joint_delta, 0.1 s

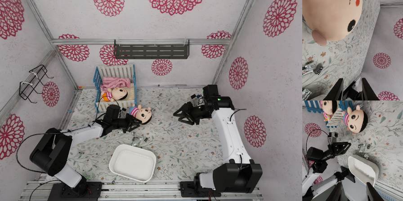R joints -2 79 83 -75 -46 24, 273 -193 281, 25 71 -65, -19 -63 -76, 40. L joints -28 95 50 6 36 -71, 324 17 131, 28 -81 -51, 26 -45 85, 29. Camera -129 -67 889, 64 1 -77, 0 -100 -2

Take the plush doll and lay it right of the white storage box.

R500500500500500500499 L470462471503337404501
